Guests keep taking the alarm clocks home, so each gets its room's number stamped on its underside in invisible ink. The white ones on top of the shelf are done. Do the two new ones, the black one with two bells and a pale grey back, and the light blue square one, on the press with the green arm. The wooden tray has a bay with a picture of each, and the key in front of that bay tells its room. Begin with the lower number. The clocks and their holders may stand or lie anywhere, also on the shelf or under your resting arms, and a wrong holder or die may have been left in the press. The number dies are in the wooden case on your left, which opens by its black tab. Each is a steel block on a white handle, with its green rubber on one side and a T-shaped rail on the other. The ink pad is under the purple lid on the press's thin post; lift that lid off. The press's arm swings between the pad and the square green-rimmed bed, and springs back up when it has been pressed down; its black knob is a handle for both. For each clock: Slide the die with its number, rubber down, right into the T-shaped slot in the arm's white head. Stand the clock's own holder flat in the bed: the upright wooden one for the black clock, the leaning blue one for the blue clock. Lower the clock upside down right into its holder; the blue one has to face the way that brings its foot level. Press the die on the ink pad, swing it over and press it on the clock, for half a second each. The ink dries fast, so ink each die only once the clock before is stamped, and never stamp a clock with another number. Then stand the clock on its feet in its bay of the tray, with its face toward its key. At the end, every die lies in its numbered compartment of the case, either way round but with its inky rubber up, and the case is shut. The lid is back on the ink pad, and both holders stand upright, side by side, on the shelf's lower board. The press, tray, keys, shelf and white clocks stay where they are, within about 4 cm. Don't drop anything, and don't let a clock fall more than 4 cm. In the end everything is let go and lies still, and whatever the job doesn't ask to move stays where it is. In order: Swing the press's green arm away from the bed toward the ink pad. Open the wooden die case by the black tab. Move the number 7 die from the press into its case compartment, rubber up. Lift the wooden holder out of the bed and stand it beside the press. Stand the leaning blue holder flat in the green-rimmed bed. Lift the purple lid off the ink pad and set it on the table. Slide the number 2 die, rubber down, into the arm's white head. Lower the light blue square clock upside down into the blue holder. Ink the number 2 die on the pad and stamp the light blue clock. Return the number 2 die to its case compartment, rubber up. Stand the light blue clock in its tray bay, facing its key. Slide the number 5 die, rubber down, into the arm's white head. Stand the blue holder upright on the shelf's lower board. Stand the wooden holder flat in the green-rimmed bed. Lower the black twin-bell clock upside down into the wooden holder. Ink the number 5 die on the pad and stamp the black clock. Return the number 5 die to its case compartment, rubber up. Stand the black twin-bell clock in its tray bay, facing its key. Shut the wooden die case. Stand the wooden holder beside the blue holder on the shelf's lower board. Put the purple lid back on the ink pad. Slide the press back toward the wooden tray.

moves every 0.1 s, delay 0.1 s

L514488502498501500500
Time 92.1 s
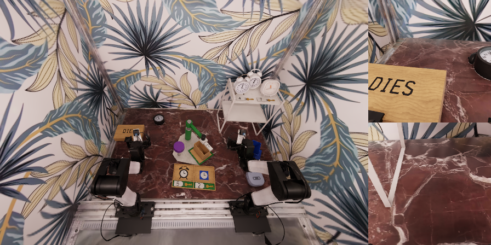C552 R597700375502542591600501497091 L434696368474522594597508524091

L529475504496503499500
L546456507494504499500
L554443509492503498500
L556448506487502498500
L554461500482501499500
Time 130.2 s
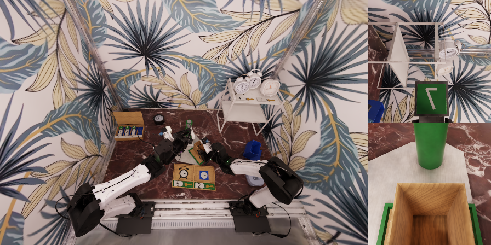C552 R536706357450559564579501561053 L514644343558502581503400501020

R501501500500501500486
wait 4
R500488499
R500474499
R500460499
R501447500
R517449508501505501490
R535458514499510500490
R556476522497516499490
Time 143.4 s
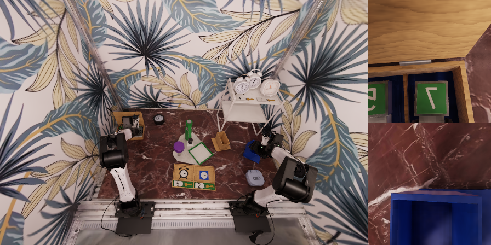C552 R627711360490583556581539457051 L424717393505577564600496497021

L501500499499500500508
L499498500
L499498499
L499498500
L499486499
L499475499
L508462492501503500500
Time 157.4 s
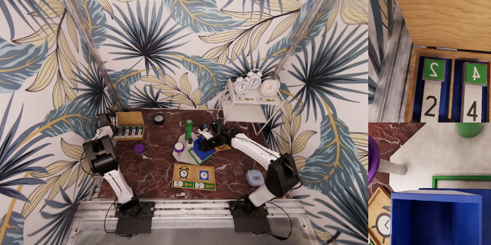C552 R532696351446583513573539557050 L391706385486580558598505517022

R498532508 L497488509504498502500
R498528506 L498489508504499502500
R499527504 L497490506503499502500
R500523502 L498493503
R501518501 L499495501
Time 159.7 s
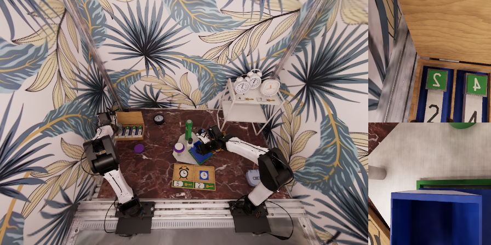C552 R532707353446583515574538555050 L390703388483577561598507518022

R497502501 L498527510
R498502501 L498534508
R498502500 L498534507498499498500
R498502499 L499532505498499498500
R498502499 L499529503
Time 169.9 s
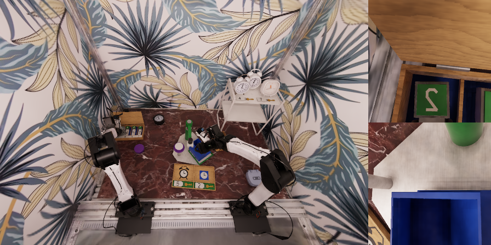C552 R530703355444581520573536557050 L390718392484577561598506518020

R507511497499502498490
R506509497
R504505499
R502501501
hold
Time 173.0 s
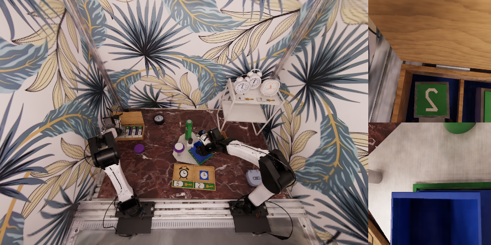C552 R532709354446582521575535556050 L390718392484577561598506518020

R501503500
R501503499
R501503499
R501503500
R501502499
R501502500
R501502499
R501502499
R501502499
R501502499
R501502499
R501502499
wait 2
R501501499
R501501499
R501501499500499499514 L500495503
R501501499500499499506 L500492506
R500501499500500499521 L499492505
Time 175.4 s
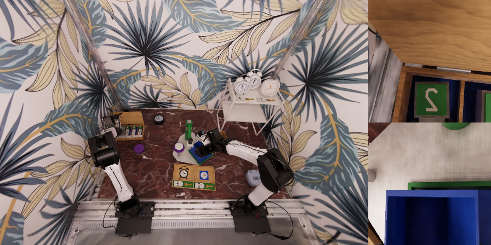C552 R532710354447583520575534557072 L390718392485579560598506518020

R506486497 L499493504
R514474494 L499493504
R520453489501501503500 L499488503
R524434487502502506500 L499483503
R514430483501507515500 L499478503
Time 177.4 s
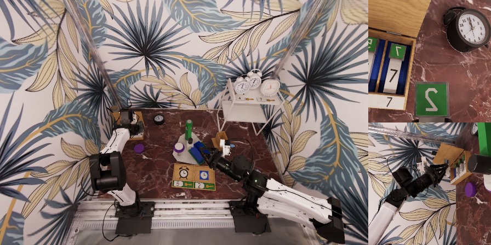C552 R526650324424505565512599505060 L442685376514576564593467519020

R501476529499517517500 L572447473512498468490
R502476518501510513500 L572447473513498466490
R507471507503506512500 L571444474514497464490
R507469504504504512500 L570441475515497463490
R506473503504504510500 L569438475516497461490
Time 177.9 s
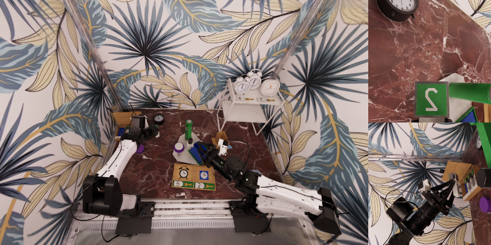C552 R524651331433503574505600500060 L474673362540561569572433518020

R505477503504503508500 L567436475517496460490
R505480502503502507500 L565435474517495459490
R503487501502501504500 L562432475517494458490
R502495501 L559429476518493457490
L556426476518491455490
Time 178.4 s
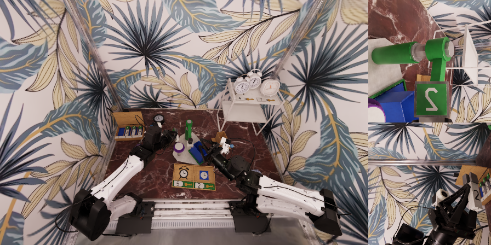C552 R526644332434496575498600504060 L501662349559538571543410513020

R499503500 L544429480517491458490
R499504500 L533431485516490461490
R499504500 L512444497513490470490
R499504500 L498457503510491479490
R499503500 L490465504509493485490
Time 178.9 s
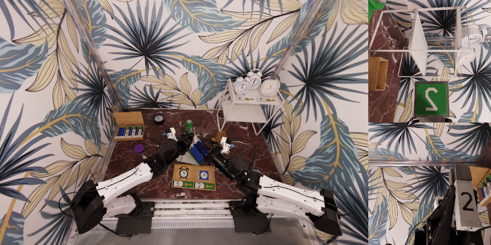C552 R526644332435495576498600504060 L518651342563512577512401506020

R499503500 L491471501508496488490
R499503500 L492474500508498490490
R499503500 L493476499507498492490
R499503500 L495478498507499493490
R499503500 L496478497506500494490
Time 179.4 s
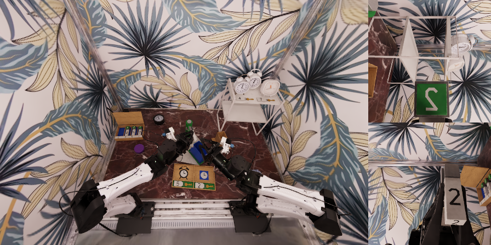C552 R526645332435496576498600504060 L517648343560507580507400504020

R499502500 L496481498505500495490
L498488498504500497490
L500496499
hold
L501504501
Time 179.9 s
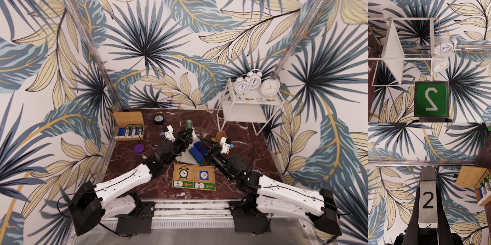C552 R526645332435497576499600503060 L516643343560499580501400498020

L501504500
L501504500
L501504500
L501504501
L501503501
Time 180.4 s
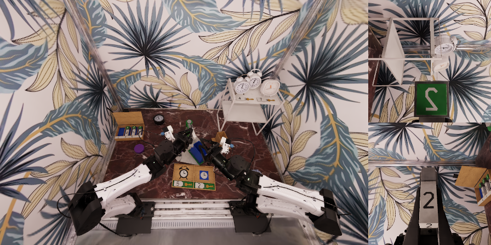C552 R526645332435497576499600503060 L516643343560499580501400498020

L501503501
L501503500
L501503500
L501503501
L500503501
L500503501
L501502500
hold
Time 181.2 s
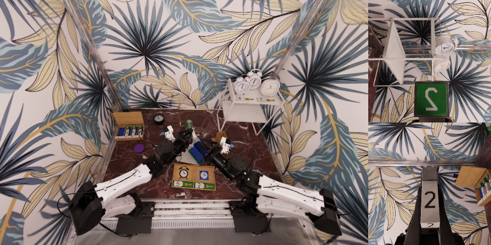C552 R526645332435497576499600503060 L516643343560500580502400498020

R496500507501500499500
R492499514502499497500
R491498516502499497500
R490495513503498499500
R490492508503497500500
R491492507503497501500
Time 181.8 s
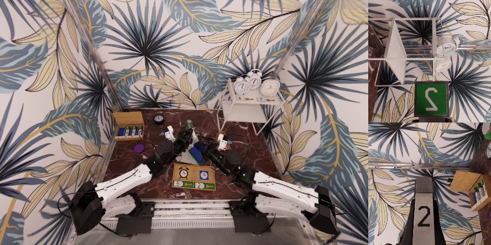C552 R523647338435500576505600503060 L516644343560500580502400498020

R492492506503498502500
R493492506503498502500
R494493504502498502500
R494492505502499502500
R494492505502499503500
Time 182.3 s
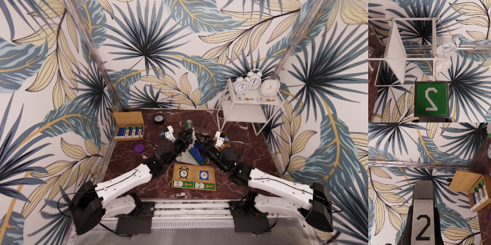C552 R521647341434501575506600504060 L516644343560500580502400498020

R495493504502499503500
R497494503502499503500
R498493501502499503500
R499493500502499503500
R499493500
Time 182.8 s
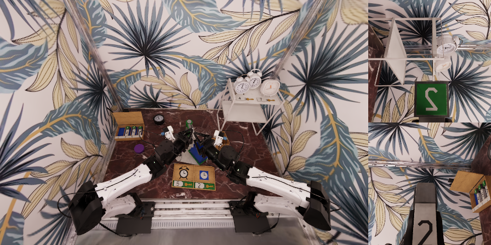C552 R519647342434500575505600504060 L516644343560500580502400498020

R499494500
R499495500
R500497500
hold
hold
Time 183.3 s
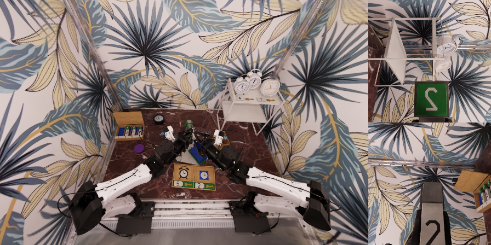C552 R519645342434497575503600506060 L516644343560500580502400498020

hold
R500501500500500499460
R500501500500500499460
R500501500500500499467
R500499499500500500487
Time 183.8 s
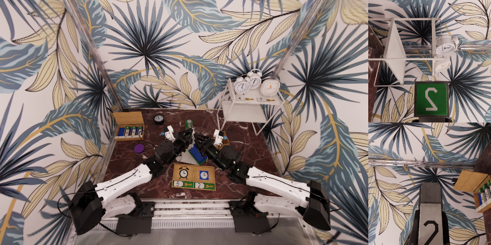C552 R519645342434498575503600506020 L516643343560500580502400498020

R500499499500500500489
R500499499500500500489
R500499499500500500489
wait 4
L500500500499500500514
L500500500499500500506
hold
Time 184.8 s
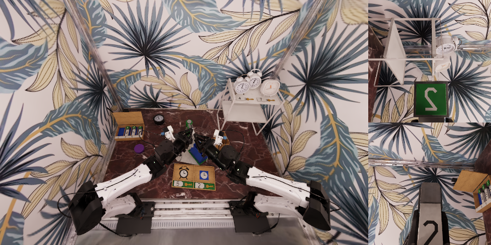C552 R519646342434499575504600505020 L516644343560500580502400498028

R501496500
R500496500
R500495500
R500495500
R501495500 L500498500500500499520
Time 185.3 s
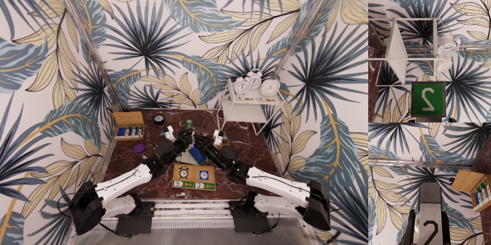C552 R519646342434499575505600505020 L516644343560501580503400499026

R500496500 L500498500500500499520
R500497500 L500498500501500500512
R500497500 L500498500
R501497500 L500498500
R500497500
R500497500 L489499486
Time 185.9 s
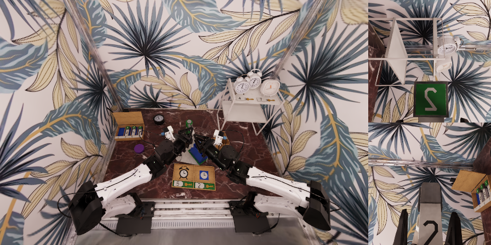C552 R519646342434499575504600505020 L516644343560501580502400499045

L478499471
R505506491501501492490 L459505463502501509500
R510514481502502484490 L448515462502502519500
R517526470503504472490 L449529478503503532500
R520541465503506462490 L456543492502504542500
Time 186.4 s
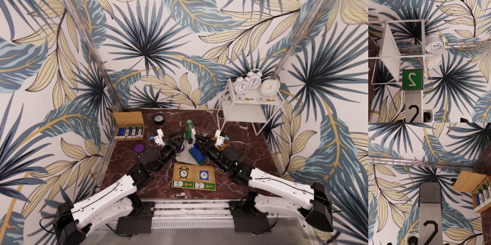C552 R521642337433498575509599510020 L499635331559495581506401490045

R521558467502509453490 L465554499501507550505
R522569471501511447490 L470554498500510552505
R520571475502512445490 L468542493502513550508
R520565479504513445490 L467536492503514548505
R515557484506513446490 L466532490504515547507
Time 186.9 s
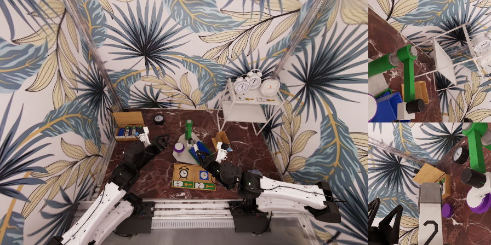C552 R524657322442525577555583514020 L481648335552526581559420488054

R512553488508513447490 L467532490504515547500
R509550491509512447490 L466532491504515546505
R507548494509512448490 L465530492505515546500
R503543497510512449490 L464529494505514546500
R502540499511511450490 L463529495504514545500
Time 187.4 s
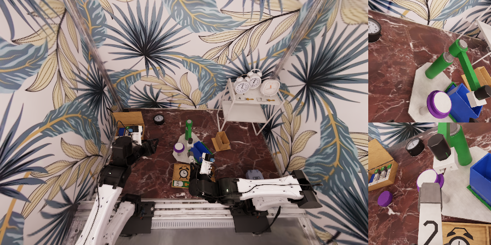C552 R517672316469547583591540512020 L463655334538545580590463478060

R507531508511509457490 L469524496504513540500
R514521517511507464490 L474520496503511534500
R521508524510506474490 L487514496502510523500
R521500528509505481490 L493509497501507514500
R520499525508503484490 L497507498500504507500
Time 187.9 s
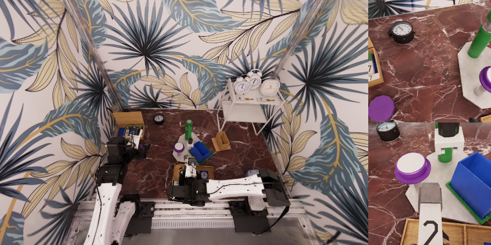C552 R514680319488550586599511508020 L453661333528554580595499467060

R517500520508502487490 L498506498499502504500
R516501512507501488490 L499506499
R517502507507501488490 L499506499
R519502505506502488490 L499505499
R520503505506503488490 L499505499
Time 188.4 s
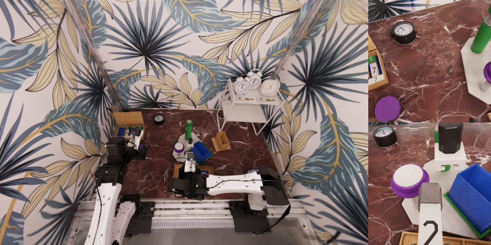C552 R513680323488549586599509509020 L453661333527555579594503466060

R521503505506503488490 L500504499
R521503504506503488490 L500504500
R520503504505503489490 L500503500
R516501503504502491490 L500503500
R510500502503502494490 L500503500
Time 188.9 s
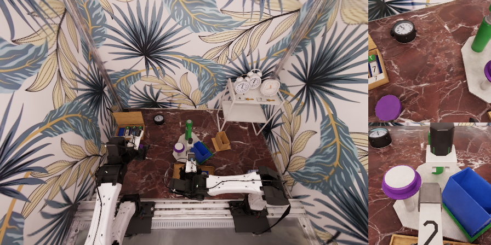C552 R517680324493546588600501507020 L453661333527555579594503466060

R506500501501501497490 L500503500
R502500500 L500503500
L500502500
hold
hold
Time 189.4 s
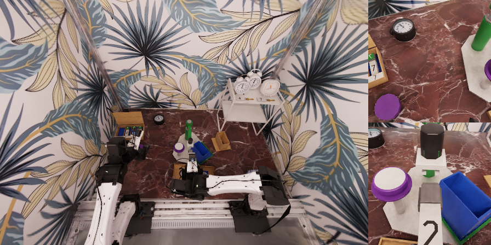C552 R518680324495545589600497507020 L453662333527556579594503466060

hold
hold
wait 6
R499500503
R499500506
R499500508
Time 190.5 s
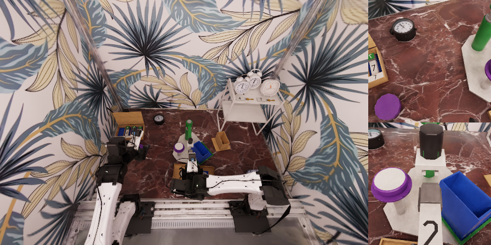C552 R518680325496545589600499506020 L453662333527556579594503466060

R499500508
R499500507
R500500507
R500501504
hold
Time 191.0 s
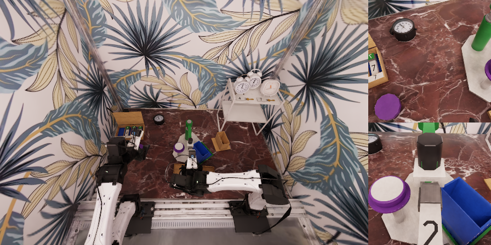C552 R518679329497544590600499504020 L453662333527556579594503466060

hold
hold
hold
hold
hold
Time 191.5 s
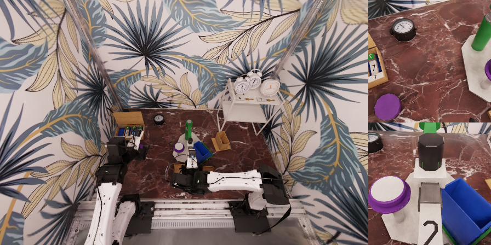C552 R518679329495545589600499506020 L453662333527556579594503466060

hold
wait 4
R500500501501501500490
R500501503
R500501503
R500501503
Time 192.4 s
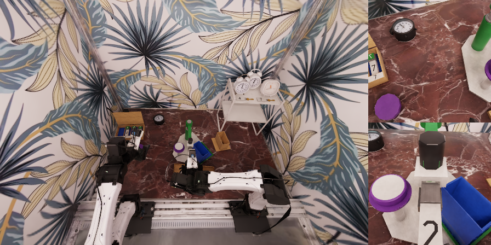C552 R518680329495546589600499506020 L453662333527556579594503466060

R500502502
R500504502
R500505503
R500506503
R500502503
